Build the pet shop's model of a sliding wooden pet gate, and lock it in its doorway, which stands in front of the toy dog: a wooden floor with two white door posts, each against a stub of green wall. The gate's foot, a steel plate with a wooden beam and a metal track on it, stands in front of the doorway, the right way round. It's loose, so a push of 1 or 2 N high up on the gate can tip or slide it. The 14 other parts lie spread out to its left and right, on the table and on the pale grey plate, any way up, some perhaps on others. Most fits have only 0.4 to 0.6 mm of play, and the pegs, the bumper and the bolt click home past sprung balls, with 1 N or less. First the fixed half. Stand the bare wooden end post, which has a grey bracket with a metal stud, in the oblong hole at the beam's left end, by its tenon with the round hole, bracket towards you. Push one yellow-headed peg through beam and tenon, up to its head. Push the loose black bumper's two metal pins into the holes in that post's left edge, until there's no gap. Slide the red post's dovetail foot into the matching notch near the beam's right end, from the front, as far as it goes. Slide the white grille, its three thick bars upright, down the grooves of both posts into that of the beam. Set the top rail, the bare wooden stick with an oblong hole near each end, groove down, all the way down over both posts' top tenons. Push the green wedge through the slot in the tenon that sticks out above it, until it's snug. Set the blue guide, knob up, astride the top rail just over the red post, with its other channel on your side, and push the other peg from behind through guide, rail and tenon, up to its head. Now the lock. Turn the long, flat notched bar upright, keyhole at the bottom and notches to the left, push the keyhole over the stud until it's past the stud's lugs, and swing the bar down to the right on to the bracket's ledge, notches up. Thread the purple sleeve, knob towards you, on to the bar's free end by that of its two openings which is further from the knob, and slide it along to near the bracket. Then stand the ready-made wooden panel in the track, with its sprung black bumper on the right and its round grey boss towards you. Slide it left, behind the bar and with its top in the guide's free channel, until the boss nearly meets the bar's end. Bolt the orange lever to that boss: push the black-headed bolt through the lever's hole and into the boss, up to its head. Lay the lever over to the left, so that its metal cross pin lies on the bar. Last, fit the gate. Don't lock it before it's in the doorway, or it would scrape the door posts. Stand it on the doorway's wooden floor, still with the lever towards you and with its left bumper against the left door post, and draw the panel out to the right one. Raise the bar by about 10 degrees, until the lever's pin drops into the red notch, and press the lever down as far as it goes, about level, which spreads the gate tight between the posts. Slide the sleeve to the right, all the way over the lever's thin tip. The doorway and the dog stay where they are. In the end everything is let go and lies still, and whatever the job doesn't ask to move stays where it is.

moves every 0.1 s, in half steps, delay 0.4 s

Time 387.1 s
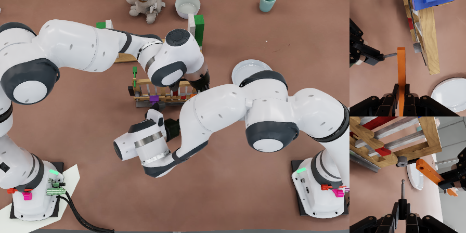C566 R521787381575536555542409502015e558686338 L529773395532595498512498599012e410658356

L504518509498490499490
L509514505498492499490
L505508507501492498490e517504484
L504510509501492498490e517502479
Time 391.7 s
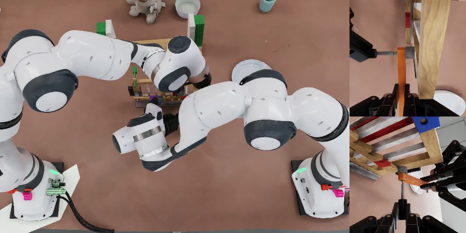C566 R520787386576536554542409503015e557687340 L533781401535594503494499600012e418663354

R500502504
hold
hold
hold
R500500504
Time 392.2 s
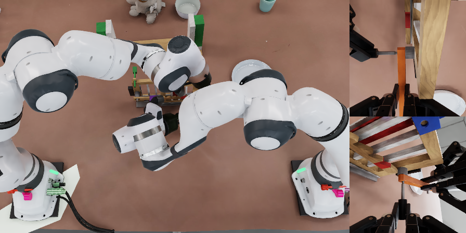C566 R520787387576536554541409503015e557687340 L533781401535594503494499600012e418663354

R499500511
R500500513
R499500511
R501500507
R501502507
R500500509
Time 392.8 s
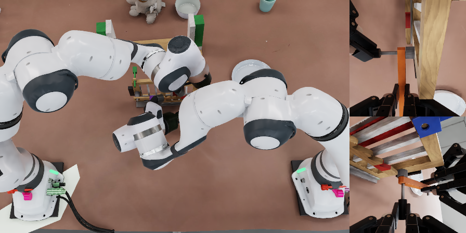C566 R520787389576536554542409503015e558687340 L533781401535594503494499600012e418663354

R500500509
R498500508
R499500506
R500500504
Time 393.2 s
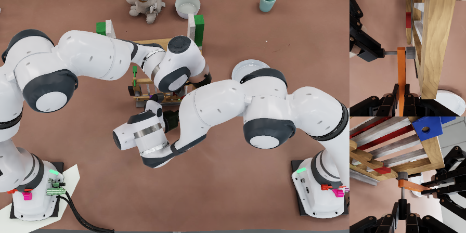C566 R520787389576536554542409503015e558687341 L533781401535594503494499600012e418663354

hold
hold
hold
hold
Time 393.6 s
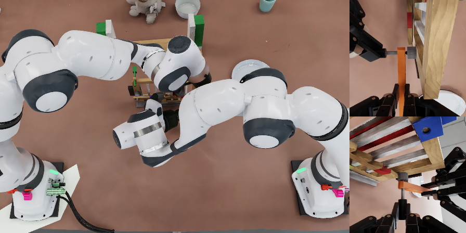C566 R520787390576536554542409503015e558687341 L533781401535594503494499600012e418663354

R500502500 L502502501
hold
R499502502 L499502502
R497500501
L497500501
R496498498 L498498499
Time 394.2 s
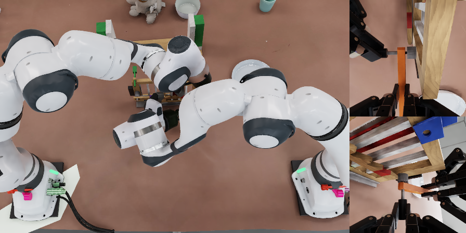C566 R520787391576536554542409503015e558687341 L533781401535594503494499600012e418663354

R498496499 L500496500e505498485
R501496498 Le506498483
R503496499 L504498497
R503498499
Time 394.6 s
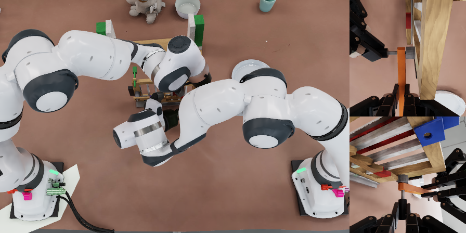C566 R520787391576536554542409503015e557688341 L533781401535594503494499600012e418663354

R503500499 L503500504
L503502504
R501502498 L501502503
R498502499 L499502502
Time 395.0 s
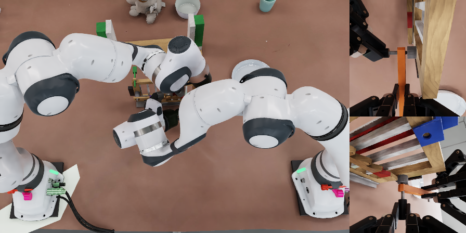C566 R520787391576536554541409503015e558687341 L533781401535594503494499600012e419663352

R498500499
R498498499 L497500501
hold
hold
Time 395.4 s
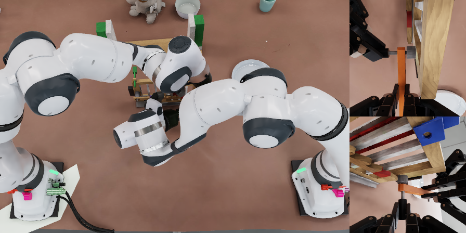C566 R520787391576536554541409503015e558687341 L533781401535594503494499600012e419663352

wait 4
R500500504
R499500511
R499500515
R498500517
R499500515
R498500513
R498500513 L501500503
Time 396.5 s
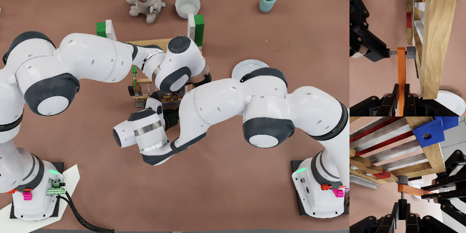C566 R520787392576537554542409503015e558688342 L533781401535594503494499600012e419663352

R498500513 L500500504
R498500513 L500500504
R499500511
R501500507 Le507500490
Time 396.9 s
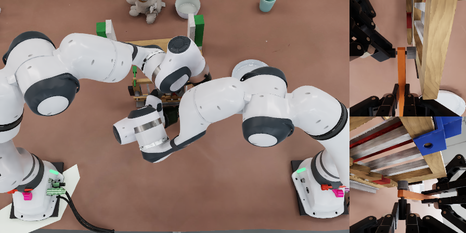C566 R520787394576537554542409503015e558688343 L533781401535594503494499600012e419663352

R501500507 Le507500490
R502500505
R500500504
R500500504
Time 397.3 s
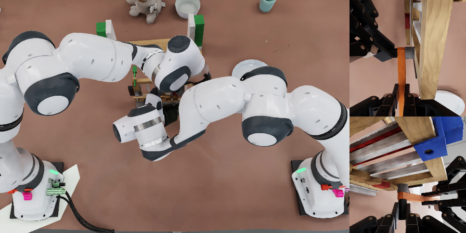C566 R520787396576537554542409503015e558688343 L532781402535594503494499600012e419663352

R500500504
R500500504
R500500504
hold
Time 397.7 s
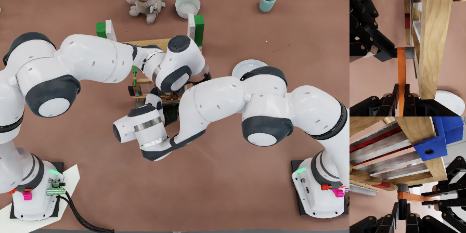C566 R520787396576537554542409503015e558688343 L532781402535594503494499600012e420663351

hold
hold
hold
hold
R499500502500500500514
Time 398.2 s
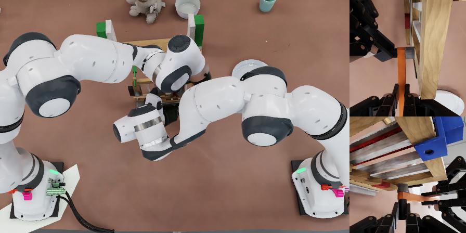C566 R520787396576536554542409503015e558688343 L532781402535594503494499600012e420663351

R499500502500500500511
R499500502500500500510
R500502496 L500498504
R499502488 L497498510
R501500494 L497498505
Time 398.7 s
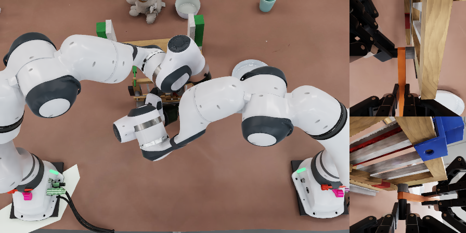C566 R520786397576536555541409503021e558688343 L533781401535594503494499600012e420663351

L499498502
hold
hold
hold
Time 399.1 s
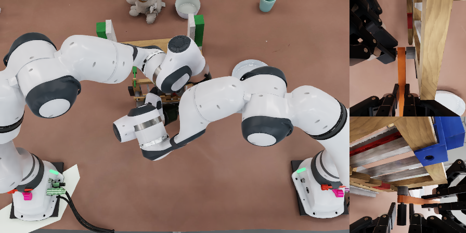C566 R519787396576536555541409503025e557688343 L533781401535594503494499600012e420663351

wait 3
R486494488
R471486478
R460478464498498499500
R462478460499494497500
R494486459498482490500
R522490457498472486500
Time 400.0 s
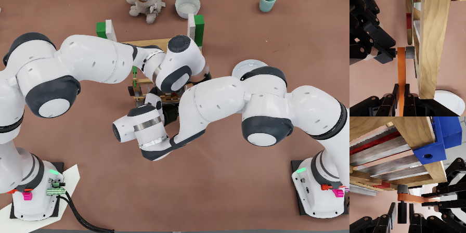C566 R517785394575537554542409503025e557689342 L533781401535594503494499600012e420663351

R540494473498468486500
R538490492496468487500
R535492511496468487500
R535496511496468485500
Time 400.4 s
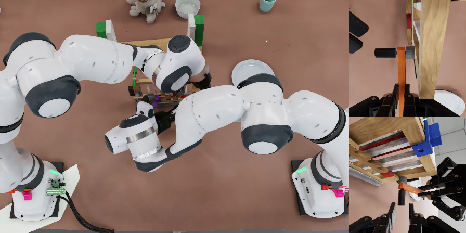C566 R515782385571533562535407509025e557687337 L533781401535594503494499600012e420663351

R535494506496468485500
R532490507497468487500
R532490507496466487500
R534492508496466485500
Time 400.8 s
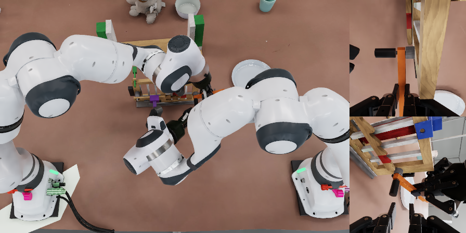C566 R522781385558528576522404519025e563675334 L533781401535594503494499600012e420663351

R532494507496468485500
R532494507496468487500
R530492506496468487500
R532490507496468487500
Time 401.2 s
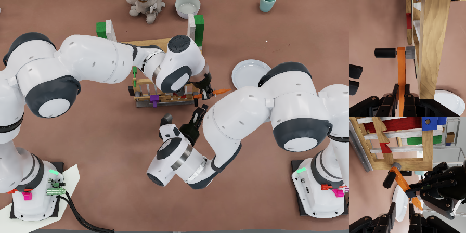C566 R529779386542525587506403524025e570666332 L533781401535594503494499600012e420663351

R532492507496468485500
R530492506496468485500
R530492515496468487500
R528492521496470487500
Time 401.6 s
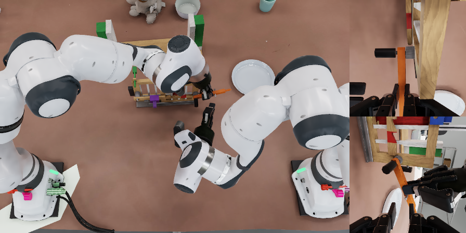C566 R536777387524524594490404527025e578658331 L533781401535594503494499600012e420663351

R518496518497480492500
R509498518498488495500
R501498516500490496500
R505498521499490497500
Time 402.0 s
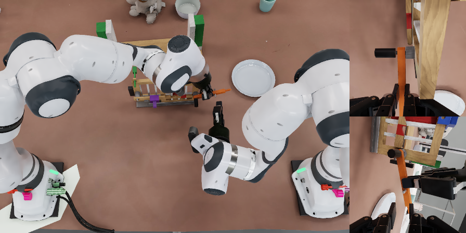C566 R543776389505525597474407525025e586651330 L533781401535594503494499600012e420663351

R505496516499492497500
R502496514499492497500
R502498514499492497500
R505500516497492496500
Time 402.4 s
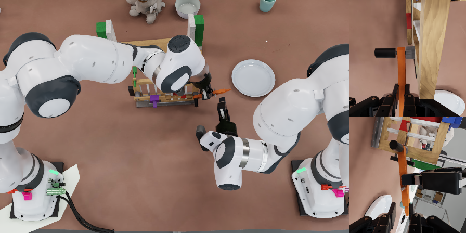C566 R545775392498525597469408524025e591648331 L533781401535594503494499600012e420663351

R503498513499494497500
R499498506
hold
hold
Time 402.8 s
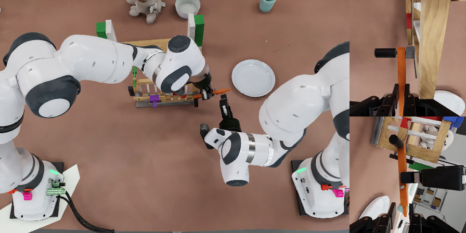C566 R546775395494526596466409523025e594647331 L533781401535594503494499600012e420663351

hold
hold
hold
hold
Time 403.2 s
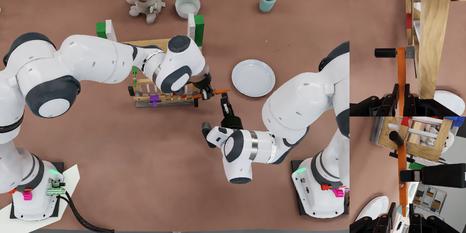C566 R546775396493526596465409522025e594647332 L533781401535594503494499600012e420663351

hold
R497504514502500496500
R496506525
R495508527502502496500
R496508521
R497504510
R501504512
R500504513
R499506515
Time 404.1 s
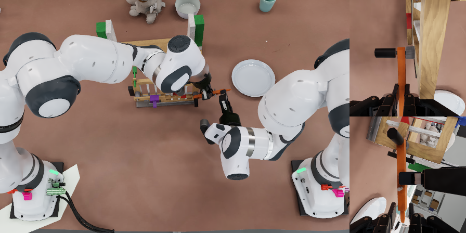C566 R545776400494525597463409521025e592648333 L533781401535594503494499600012e420663351

R499506515
R500504509
hold
hold
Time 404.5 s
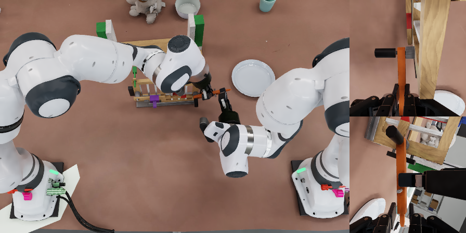C566 R545776403494525597463409521025e591648334 L533781401535594503494499600012e420663351

hold
hold
L500500500500500500514
L500500500500500500508
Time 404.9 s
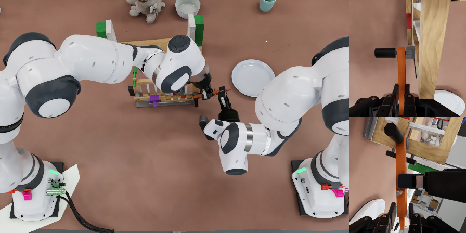C566 R545777404494525597463409521025e591649335 L533781401535594503494499600012e420663351

L500500500500500500508
hold
hold
hold
hold
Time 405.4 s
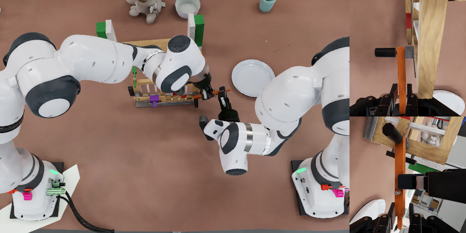C566 R545777404494525597463409521025e591649335 L533781401535594503494499600019e420663351

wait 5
L494482499
L487464500
L479450498
L479452498
L474450498
L470442498
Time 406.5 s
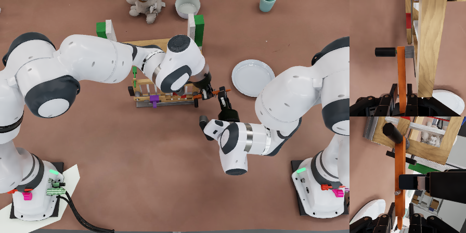C566 R545777404494525597463409521025e591649335 L532778401535594503494499600020e418661350

L453444503500502504500
L445454508502506505500
R496490500501496489500 L442466513502506505500
R492480498504494479500 L441464510500506504500
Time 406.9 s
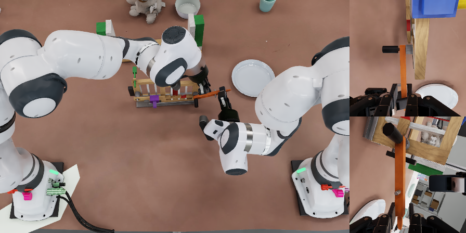C566 R545777404494525597463409521025e591649335 L527767401535594503494499600020e412655347

R487472498504494475500 L438466507500506504500
R488472496503494472500 L439468510500506504500
R483472498500494469500 L435476510500508504500
R481470497501492467500 L435480510500508504500
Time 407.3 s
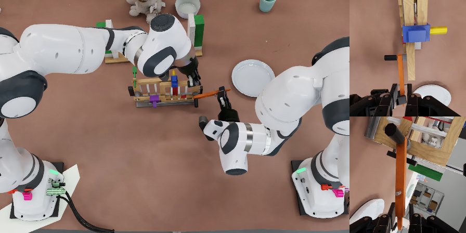C566 R544775404493525597456412519025e592648335 L516758404532595503498498600020e403649344

R477470497502492465500 L435482510500506504500
R477472497503492463500 L435484510502506505500
R472476497501492462500 L435486510502508505500
R470476496500492464500 L431488512501508507500
